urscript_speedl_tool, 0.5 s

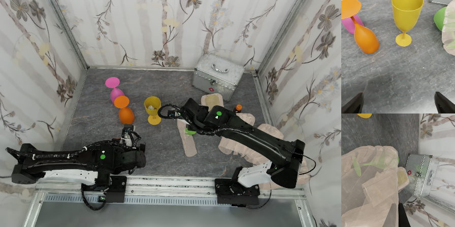R 113 687 430, 0 70 71, 12 -70 70, 4. L -149 778 333, 18 65 73, 98 -2 -22, 94. Camera 951, 1 85 53, 100 -1 0

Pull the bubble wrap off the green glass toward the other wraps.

speedl(in_tool([-0.011, -0.075, -0.102, 0.00, 0.04, -0.04]), a=5) # right
rq_move(255) # right
speedl(in_tool([0.000, 0.000, 0.000, 0.00, 0.00, 0.00]), a=5) # left
rq_move(1) # left
